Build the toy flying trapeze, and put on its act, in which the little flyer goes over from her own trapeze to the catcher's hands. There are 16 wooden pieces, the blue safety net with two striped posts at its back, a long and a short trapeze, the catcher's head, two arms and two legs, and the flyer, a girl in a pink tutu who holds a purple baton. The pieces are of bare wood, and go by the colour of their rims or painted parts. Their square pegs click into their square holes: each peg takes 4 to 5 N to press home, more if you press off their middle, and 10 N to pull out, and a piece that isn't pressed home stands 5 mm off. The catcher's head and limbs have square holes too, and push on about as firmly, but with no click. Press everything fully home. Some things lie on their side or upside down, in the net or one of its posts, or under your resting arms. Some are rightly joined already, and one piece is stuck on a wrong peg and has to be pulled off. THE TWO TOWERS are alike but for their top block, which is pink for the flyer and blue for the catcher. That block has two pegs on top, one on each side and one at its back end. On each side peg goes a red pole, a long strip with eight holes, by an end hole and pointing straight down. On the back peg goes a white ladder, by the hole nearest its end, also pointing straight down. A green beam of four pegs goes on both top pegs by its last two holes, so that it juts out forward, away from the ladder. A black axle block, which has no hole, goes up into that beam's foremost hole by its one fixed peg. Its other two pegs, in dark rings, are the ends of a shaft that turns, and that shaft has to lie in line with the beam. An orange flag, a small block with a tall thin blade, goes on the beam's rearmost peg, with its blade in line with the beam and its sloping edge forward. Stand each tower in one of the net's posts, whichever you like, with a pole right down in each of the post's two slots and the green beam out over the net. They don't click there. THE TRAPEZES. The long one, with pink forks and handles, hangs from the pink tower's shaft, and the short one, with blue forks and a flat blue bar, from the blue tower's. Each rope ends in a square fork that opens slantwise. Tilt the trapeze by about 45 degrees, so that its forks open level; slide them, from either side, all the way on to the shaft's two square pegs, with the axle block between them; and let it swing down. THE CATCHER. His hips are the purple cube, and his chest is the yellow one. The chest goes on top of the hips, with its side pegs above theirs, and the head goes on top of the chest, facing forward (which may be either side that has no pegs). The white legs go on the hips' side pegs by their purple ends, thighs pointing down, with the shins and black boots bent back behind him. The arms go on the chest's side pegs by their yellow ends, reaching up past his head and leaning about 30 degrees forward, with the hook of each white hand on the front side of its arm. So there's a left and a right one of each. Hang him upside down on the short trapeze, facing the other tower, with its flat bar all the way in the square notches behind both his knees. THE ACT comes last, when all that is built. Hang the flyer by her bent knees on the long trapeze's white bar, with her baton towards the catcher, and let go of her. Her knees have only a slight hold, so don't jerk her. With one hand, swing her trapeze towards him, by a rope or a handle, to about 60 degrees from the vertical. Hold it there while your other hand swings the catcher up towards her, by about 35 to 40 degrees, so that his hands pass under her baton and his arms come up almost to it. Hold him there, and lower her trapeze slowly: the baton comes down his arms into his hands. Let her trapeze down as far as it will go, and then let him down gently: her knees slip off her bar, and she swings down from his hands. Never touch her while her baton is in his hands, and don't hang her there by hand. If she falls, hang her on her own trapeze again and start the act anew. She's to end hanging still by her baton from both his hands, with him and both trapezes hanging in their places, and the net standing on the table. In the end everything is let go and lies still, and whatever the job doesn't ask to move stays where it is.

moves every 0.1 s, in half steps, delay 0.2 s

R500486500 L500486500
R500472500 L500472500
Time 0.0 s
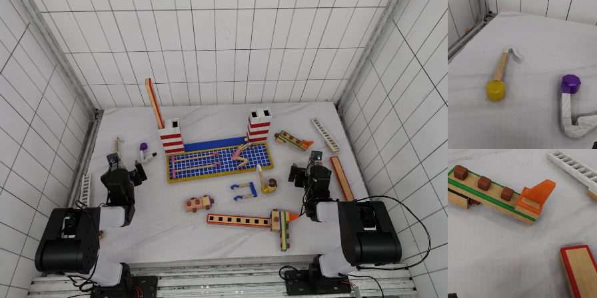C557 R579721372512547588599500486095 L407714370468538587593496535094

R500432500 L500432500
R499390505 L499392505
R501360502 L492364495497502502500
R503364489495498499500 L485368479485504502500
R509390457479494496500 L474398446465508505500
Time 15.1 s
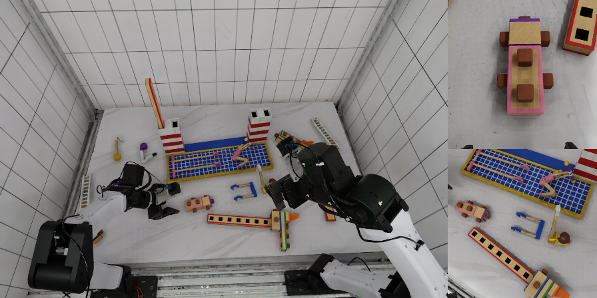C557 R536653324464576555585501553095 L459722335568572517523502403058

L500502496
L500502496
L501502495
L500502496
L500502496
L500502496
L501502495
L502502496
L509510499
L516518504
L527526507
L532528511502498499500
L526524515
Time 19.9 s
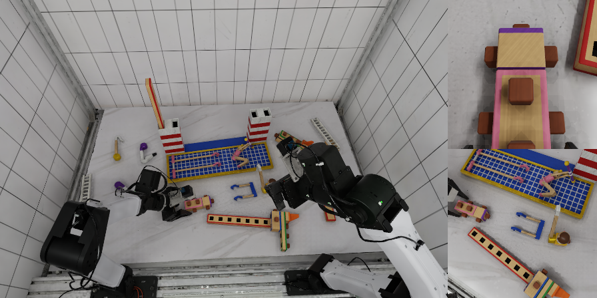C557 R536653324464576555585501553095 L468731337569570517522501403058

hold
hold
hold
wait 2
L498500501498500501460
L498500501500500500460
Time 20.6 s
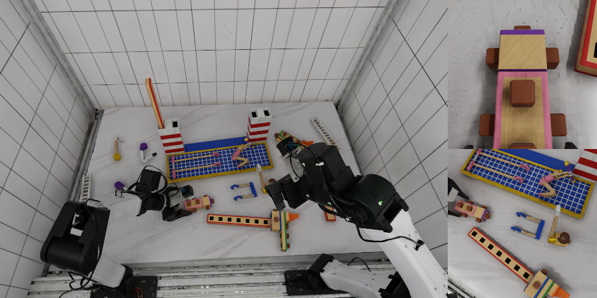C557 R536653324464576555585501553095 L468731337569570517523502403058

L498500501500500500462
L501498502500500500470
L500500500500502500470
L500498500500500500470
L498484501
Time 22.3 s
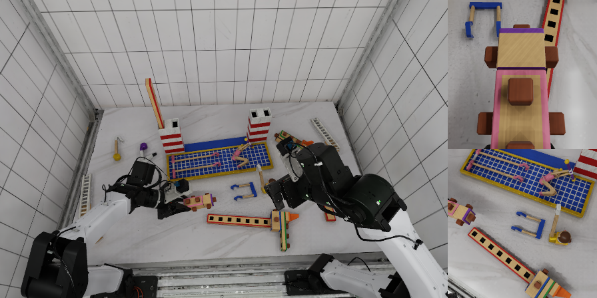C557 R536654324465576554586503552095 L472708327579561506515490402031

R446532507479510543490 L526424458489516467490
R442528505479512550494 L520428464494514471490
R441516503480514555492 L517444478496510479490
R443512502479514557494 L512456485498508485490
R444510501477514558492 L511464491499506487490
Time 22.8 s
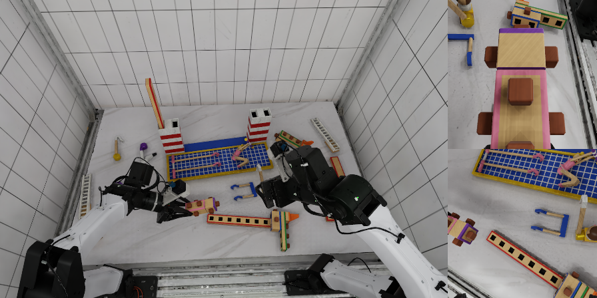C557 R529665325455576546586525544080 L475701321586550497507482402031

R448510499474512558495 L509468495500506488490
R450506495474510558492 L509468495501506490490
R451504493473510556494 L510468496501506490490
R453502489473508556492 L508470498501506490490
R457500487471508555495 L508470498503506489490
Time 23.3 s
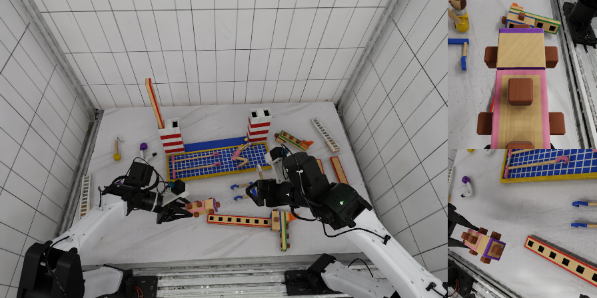C557 R521673324438568538578556527067 L475700321587549496507480402031

R461500486471506555492 L510472496501506490490
R463498485470506554494 L508472498503506489490
R464500482469502552493 L508472498503504489490
R464498482469502552500 L508472498503506489490
R459500483466500551500 L508474498503504489490
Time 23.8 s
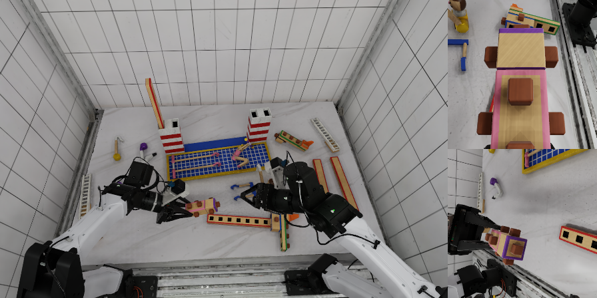C557 R516680322423557530561579506056 L475700321587549496506480402031

R456498482467498550500 L508474498504504491490
R465484489479496539500 L508474498502504492490
R464478494487496532500 L508474498504504491490
R462476500494496525500 L508474498504506491490
R462488500494496520500 L508474498504506491490
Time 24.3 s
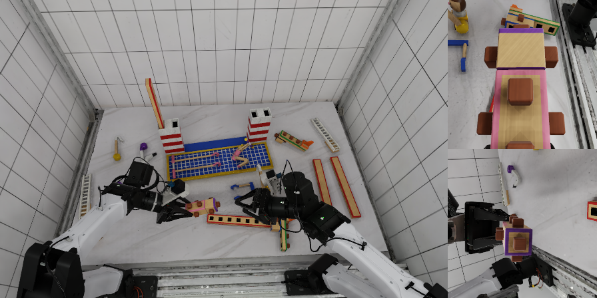C557 R511685319413544522542590487054 L475700321587549496506480402031

R467496496493496516500 L508474498502504492490
R473492498495496515500 L508474498502504492490
R480488498498496513500 L508474498502504492490
R480488498501496509500 L508474498504504491490
R478490499502496508500 L508474498504506491490
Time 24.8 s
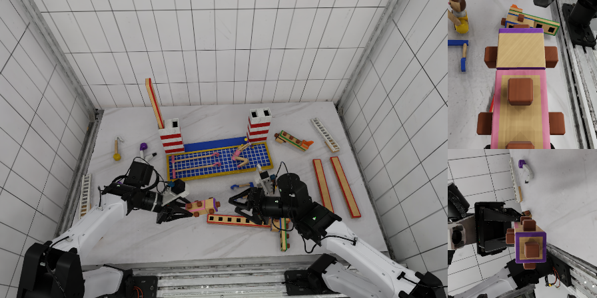C557 R506686320410538520535592481054 L475700321587549496506480402031

R476494498501496506500 L508474498502504492490
R481496500503498505500 L506476499502504492490
R487494501 L506478499502504492490
R494492501 L506480499502504492490
R494492501 L506480499502504492490
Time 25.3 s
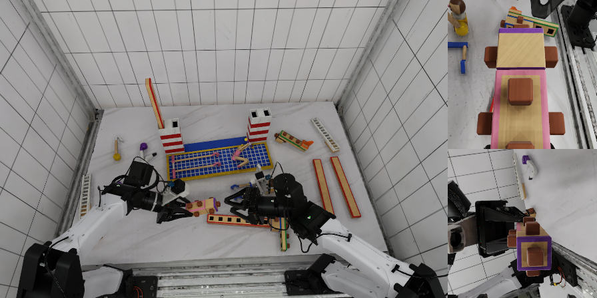C557 R503687320409537518533592481054 L475699321588548496506480402031

R496494500 L506480499502504492490
R496494500 L506480499503504493490
R497496499 L504480500501504495490
R496496498 L504480500501504495490
R496496498 L504480500503504493490
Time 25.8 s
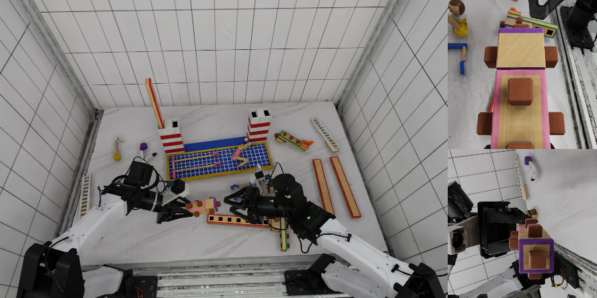C557 R503686320409536518533593481054 L475699321588548495505480402031

R497494499 L506484499503504493490
R497494499 L506484499501504495490
R496494498 L506484499503504493490
R496494498 L506484499503504493490
R496494498 L504484500503504493490
R497494499 L504484500501504495490
R496494498 L504484500501504495490
R497494499 L504484500503504493490
R497496499 L504484500503504493490
R497494499 L504484500503504493490
R488502500502498503500 L503492501501502497490
R480508503500496504500 L500500500500500500490
R476514503500496507500
R477512505500496507500
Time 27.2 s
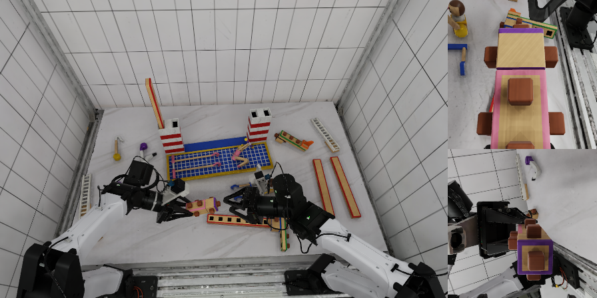C557 R502687320408536518532593481054 L475698321588548495505480402031

R479502504504498510500
R479494504505498509500
R482492502505498509500
R483496503504498507500
R484502505501498506500
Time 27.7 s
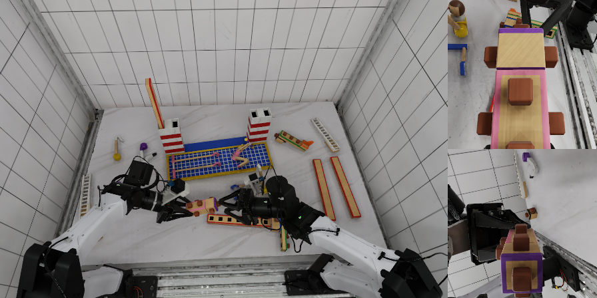C557 R498690321407534516531593480054 L475698321588548495505480402031

R486502504501498506500
R489498502
R492494498503498505500
R493492497
R496494498
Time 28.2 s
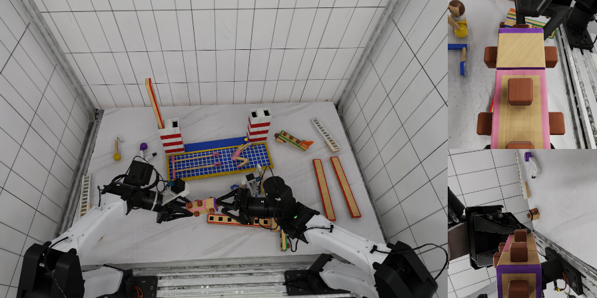C557 R496691321407532516529594480054 L475698321588548495505480402031

R497498499
hold
hold
hold
hold
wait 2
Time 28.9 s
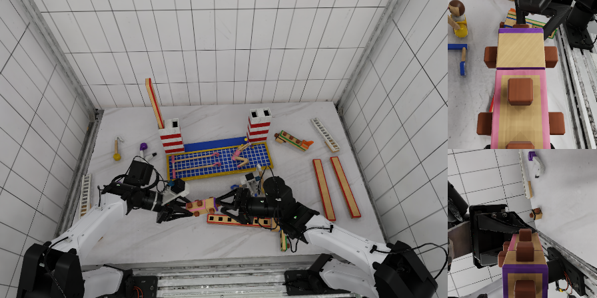C557 R496691321406531516528594481054 L475698321588548495505480402031

hold
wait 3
R496500498
R492502498
R487504501
R484504505
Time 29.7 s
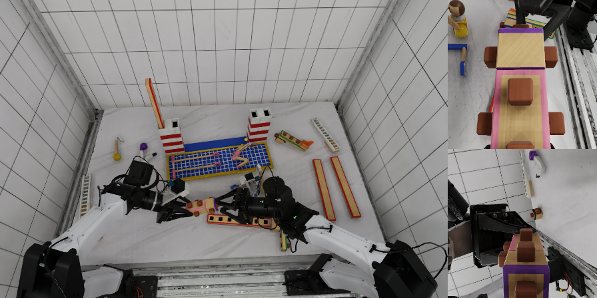C557 R495691321406531515528594481054 L475698321588548495505480402031

R484500508
R483496510
R488490512
R487488513504504502500
R483486515504504502500
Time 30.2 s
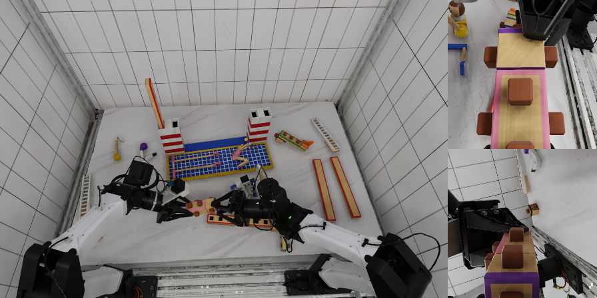C557 R493694320406532513529594481054 L475698321588548495505480402031

R485486514504504502500
R486484516505504504500
R485482514505506504500
R488482515505504504500
R489480513504504502500
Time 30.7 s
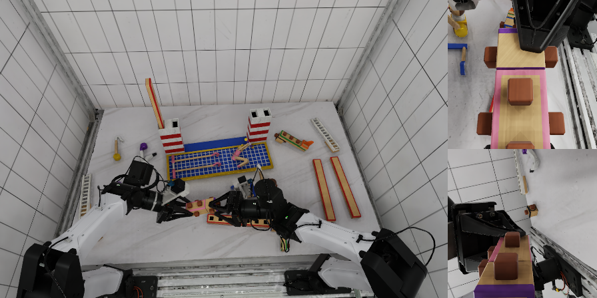C557 R491695320406532513529594481054 L475698321588548495505480402031

R493480516504504502500
R495480515504504502500
R496482512502504503500
R496482512
R496482512502504503500
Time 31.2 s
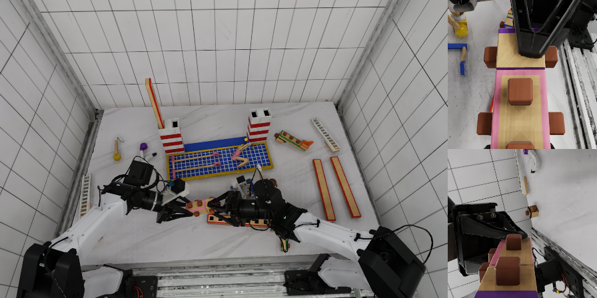C557 R490695320406532513529594481054 L475698321588548495505480402031

R496482512504504502500
R496482512504504502500
R496482512504504502500
R496482512
R496482512
R496484512
R498488508
R500496504
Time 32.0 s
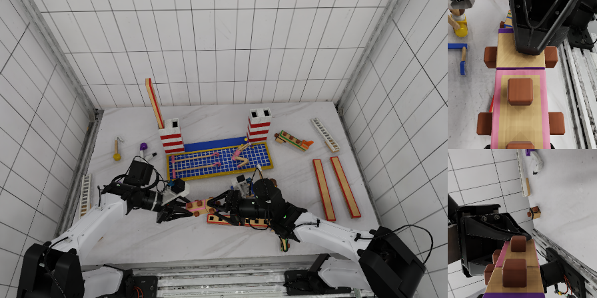C557 R490693321406531514528594482054 L475698321588548495505480402031

hold
hold
R501500502500502500460
R501500502500502500460
R501500502500500500466
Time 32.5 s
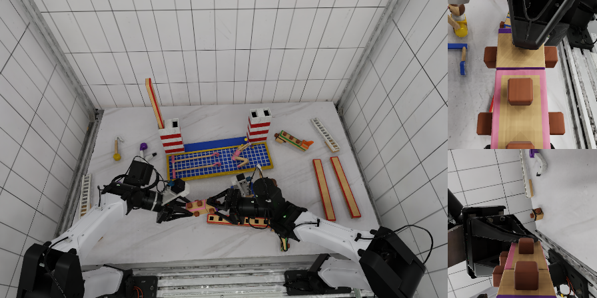C557 R490693322406530515528594482032 L475698321588548495505480402031

R501500502500500500470
R501500502500500500470
R501500502500500500470
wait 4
R504496510502506499490 L492514498495496508490
R506494517503508501490 L485526498494494513490
R508492521503510501490 L479534496490492518490
R508492521503510501490 L481534495490492518490
R510490524505512501490 L475542494489492521490
R513488529505514501490 L473546493487490524490
R514488531505516501490 L470552493486488527490
R516486535505518501490 L465556493485488530490
R518484538508520502490 L463560492484486531490
R519484542508520502490 L459564490483486534490
R519482542508522502490 L459566490481486535490
R519482542508520502490 L459566490481486535490
R519484542508520502490 L459566490481486535490
R519482542508520502490 L459566490481486535490
R519484542508520502490 L459564490481486535490
R519482542508520502490 L459564490481486535490
R519482542508520502490 L459566490481486535490
R519484542508520502490 L459566490481486535490
R519484542508520502490 L459564490481486535490
R519482542508520502490 L459564490481486535490
R519484542508520502490 L459566490481486535490
R519482542508520502490 L459566490481486535490
R519482542508520502490 L459564490481486535490
R519482542508520502490 L459564490481486535490
R519482542508520502490 L459566490481486535490
R519484542508520502490 L459566490481486535490
R519482542508520502490 L459564490481486535490
R519482542508520502490 L459564490481486535490
R500500500500500500490 L500500500500500500490
hold
L498504501
L497504499
L497504499
L497506499
L497506499
L496504500
L496504500
R507496515503506501490 L485522498493494511490
R512492523504512500490 L476536496488492519490
R514490531505514501490 L469546495487488524490
R514490531505514501490 L469546495487488524490
R516488535505518501490 L464554494484488528490
R520486540508520502490 L458560493482486532490
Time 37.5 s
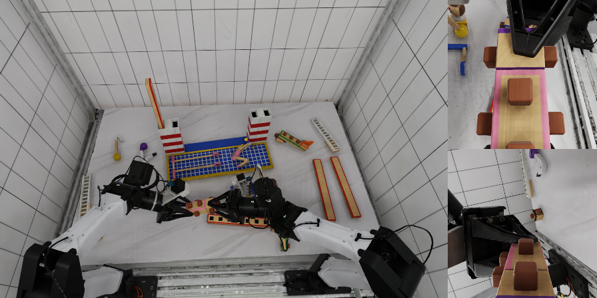C557 R490693322406530515528594482031 L475698321588548495505481402031

R522484543508520502490 L454566490481484535490
R523484545508522502490 L452568490478484537490
R525482548510524501490 L448574487477484540490
R525480553511526503490 L445578487477482542490
R526480554511528503490 L441582484475482543490
R521474546512524504490 L448578480476484541490
R507474515510508505490 L468554482483492527490
R501480502506502506490 L478536490491494520490
R499482498506500506490 L481530493492496514490
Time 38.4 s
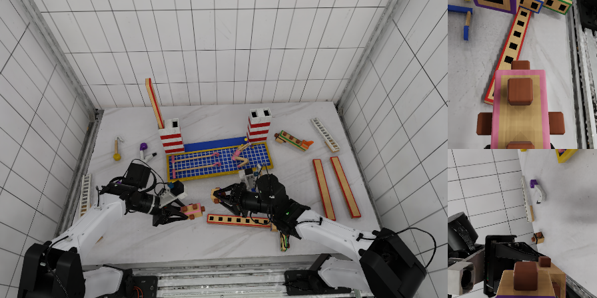C557 R494693330409531528527595481031 L470705320580560497515474405031

R497482495505498504490 L484526493492496514490
R497482495505498504490 L484526493493496511490
R499484494503498505490 L484524493493496511490
R499484494503498505490 L485524495493496511490
R499484494503498505490 L485524495493496511490
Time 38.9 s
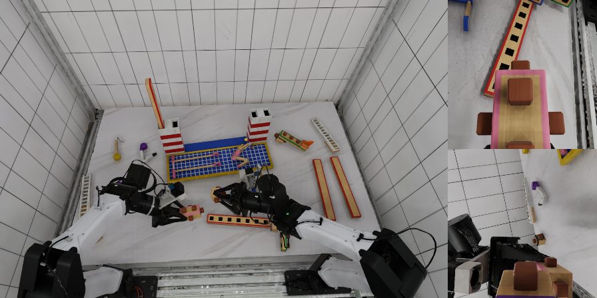C557 R494692330409530529526595482031 L469706319579561497516474405031

R498484492503496505490 L485524495493496511490
R498484492503496505490 L485524495493496511490
R496486493 L485524495493496511490
R497488495 L488520496494498509490
R497488495 L491514496496498505490
R497488495 L495508496
R497488495 L498504497
R497490495
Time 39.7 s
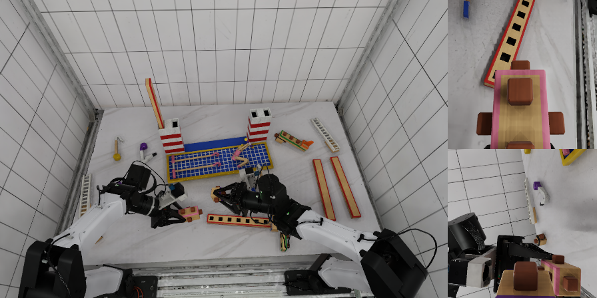C557 R494692330409530529526595482031 L468709319577564496519471406031

R497490495
R497488495
R497490495
R499490494
R497490495
R497490495
R497490495
R497490495
R499490494 L500498500500500500490
R500490496
R500490496
R499492494
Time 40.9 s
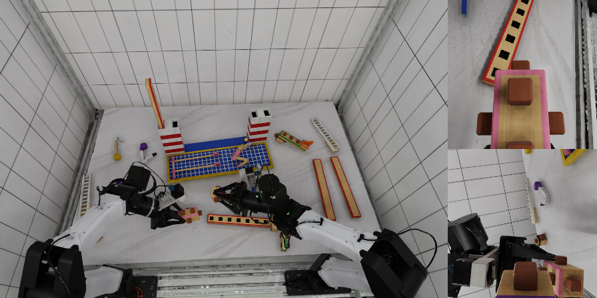C557 R494691330409529529525595482031 L467709318576564495519471406031

R497492495
R497494495
R497492495
R499494494
R500494496
R500494496
R499494494
R499494494
R499494494
R500494496
R499494494
R497492495
R498494497
R500498500500500500490
R500500500
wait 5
R496504505501500495490 L496492493497496499490
R492508510501500490490 L491486485496492500490
R481522526504500476490 L484472470490484499490
R474540537505500462490 L477464455484478500490
R471560541506500449490 L481474453481480500490
R472572536507498442490 L485490456477484500490
R479578531506496438490 L492508467478490502490
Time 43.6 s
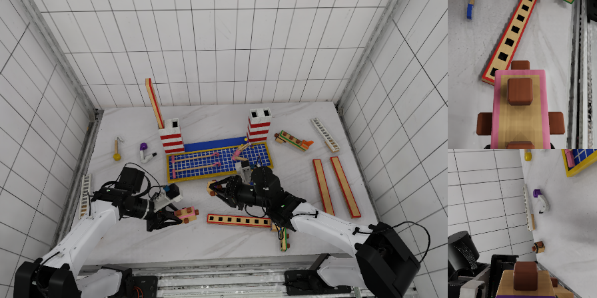C557 R489690337413537531535593486031 L465702315577564502526472408031

R484582528504494434490 L495512477481492500490
R493582523503492432490 L497512483488494500490
R499582517502492431490 L497510488490496499490
R506582510500490432490 L498508489493498500490
R511580507499488430490 L499508491493498500490
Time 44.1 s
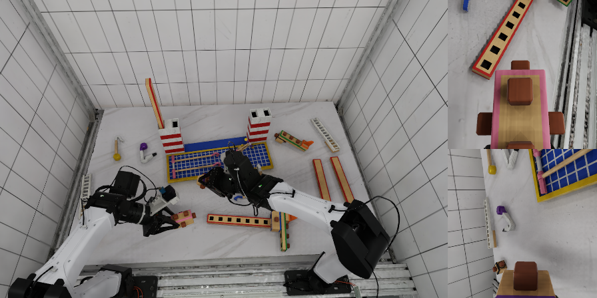C557 R481698346429563532565576494031 L464702312577564501530466411031

R518578503499488430490 L499508491493498500490
R523576500497488429490 L500508493495498499490
R529574494497486429490 L500508493495498499490
R534572491496486428490 L500508493495498499490
R541570487496486428490 L500508493495498499490
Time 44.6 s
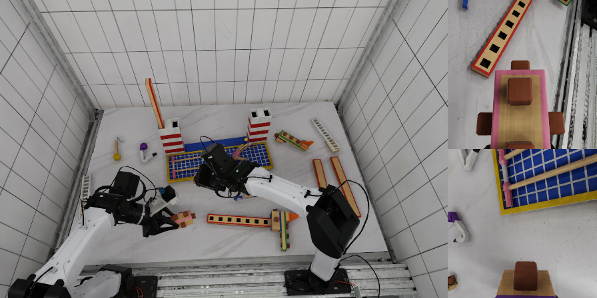C557 R478705350452582531586550501031 L464702312577564500530465411031

R546568484495486426490 L500508493495498499490
R552574482493486427490 L501506495
R557578482493486427490
R556590480492488437490
R551590480492492449490
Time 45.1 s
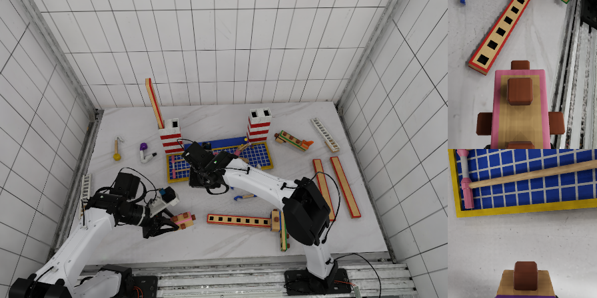C557 R479713352479593529598520508031 L463703311576565499530463412031

R544584480492494460490
R536562485494496471490
R530556484495496477490
R527554483495496480490
R526560482493496481490
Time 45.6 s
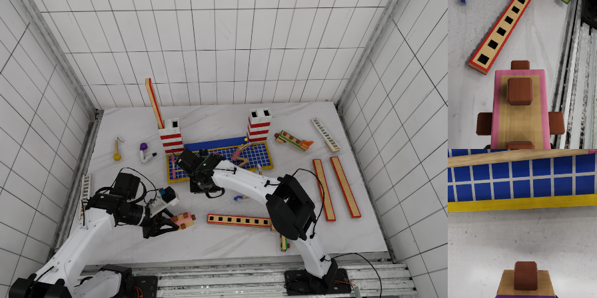C557 R482722352490595528599507511031 L463703311576564500531463412031

R524560481493498481490
R524554481494498483490
R525552480494498483490
R525552480494498483490
R526548482494498483490
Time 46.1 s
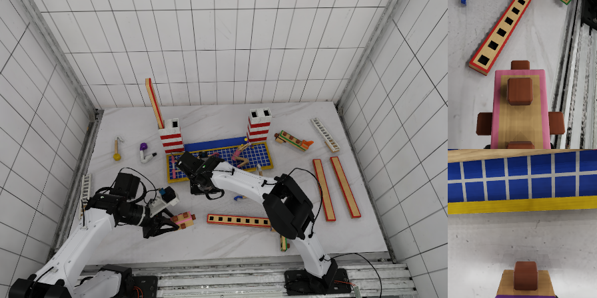C557 R482725352491595528599506511031 L464703311577564500531463412031

R525548483494498483490
R525550480492498484490
R527548479492498484490
R527546479492498484490
R527542479492498484490
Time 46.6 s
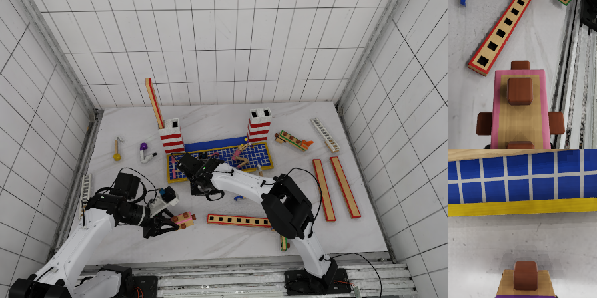C557 R482727352490595529599507511031 L464703311577564500530463412031

R525540480492498484490
R527540479491498482490
R527540479491498482490
R527540479491498482490
R527538479491498482490
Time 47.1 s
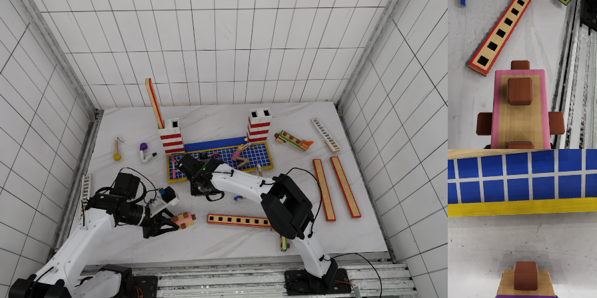C557 R482728352490595529599507511031 L464703311577564500530463412031

R527536479492498484490
R527536479492498484490
R527536479492498484490
R527536479492498484490
R527536479492498484490
R525532480492498484490
R519524486494498487490
R513512490496500490490
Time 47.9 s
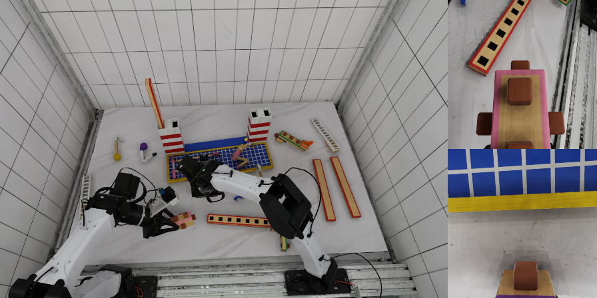C557 R484731350494596527599503512031 L464703311577564500530463412031

R512508493498500492490
R512508493499500494490
R510508494
R510508494497500495490
R512508493497500495490
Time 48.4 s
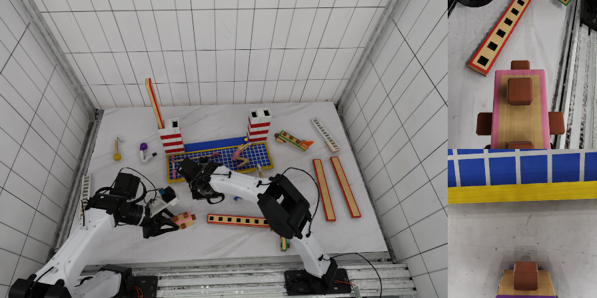C557 R484731350495596527599502512031 L464703311577564500530463412031

R512508493497500495490
R512508493497500495490
R512508493497500495490
R512508493497500495490
R510508494497500495490
R505504497498500497490
R498500501500500500490
R498500501500500500523
R498500501500500500523
R500500500500500500521
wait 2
R497496502
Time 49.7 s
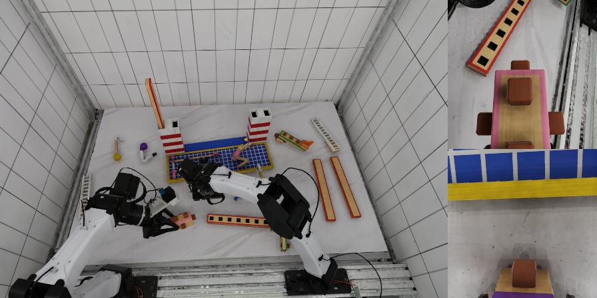C557 R484732350496596527599501512053 L464703311577564500530463412031

R496488500
R496480498
R497468495
R496454493
R495432491
R492408491504502507500
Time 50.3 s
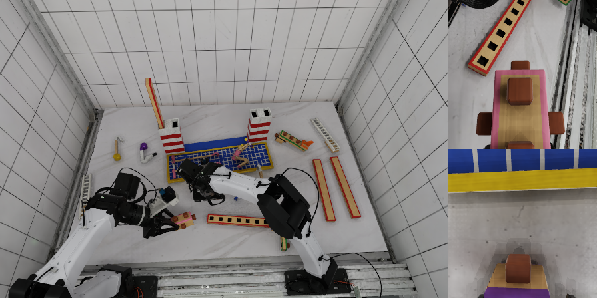C557 R486732348498597525599499513053 L464703311577564500530463412031

R489400493506502510500
R489402497507502512500
R493422500507504512500 L496508505504502502490
R495442503506504510500 L495514510508504505490
R493454504506504510500 L487530524519508507490
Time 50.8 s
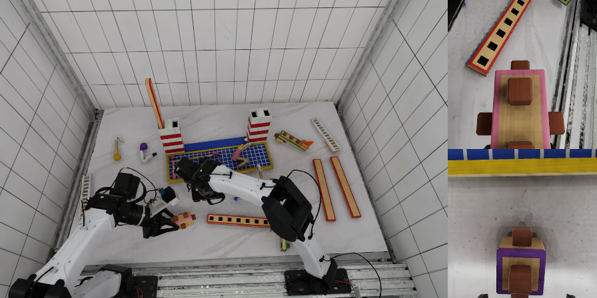C557 R485724346499597524599498514053 L464703311577564500530463412031

R490454506506504510500 L481546538531512512490
R490454506506504510500 L471558548540516515490
R490454506506504510500 L468558555548520517490
R488454507507504512500 L465568559551522518490
R486454508507504512500 L469574557549522519490
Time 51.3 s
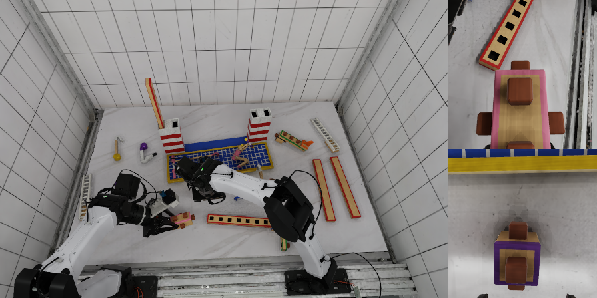C557 R486724345500597524599497514053 L461711316574567504525478406031

R486454508507504512500 L474564546540518515490
R486454508507504512500 L481558538532512513490
R486454508507504512500 L487552532525508510490
R486454508507504512500 L489552523519506507490
R486456508507502512500 L489540521513504506490
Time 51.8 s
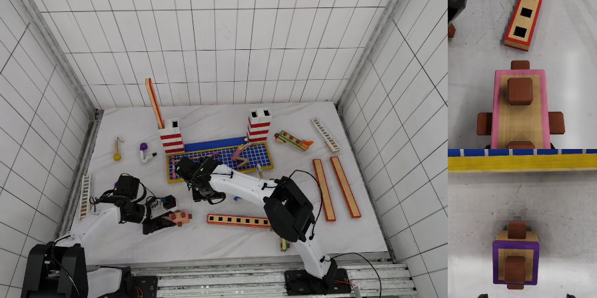C557 R486723345499597524599498513053 L458723320571570508517494402031

R490466506507502507500 L491532520513502506490
R495484503 L493528519510500505490
L492530514508500505490
L491528512506500506490
L490526511506500506490
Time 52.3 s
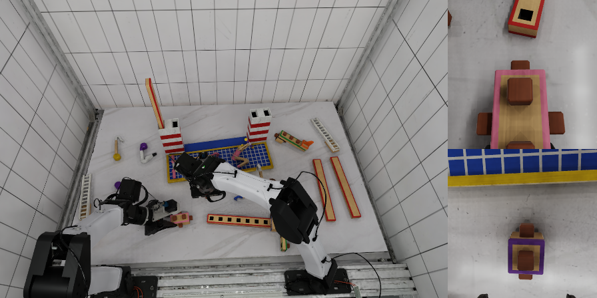C557 R485718346496596527599501512053 L458728322571569510516497401031

L492524510506500506490
L491524508503500505490
L491524508503500505490
L491518508503500505490
L491514508503498505490
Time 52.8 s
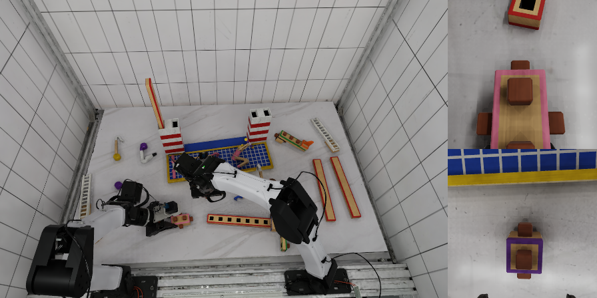C557 R485718346496596527599501512053 L458731322571569510516498401031

L491512508503498505490
L491512505503498505490
L491510505501498506490
L491510505501498506490
L491510505501498506490
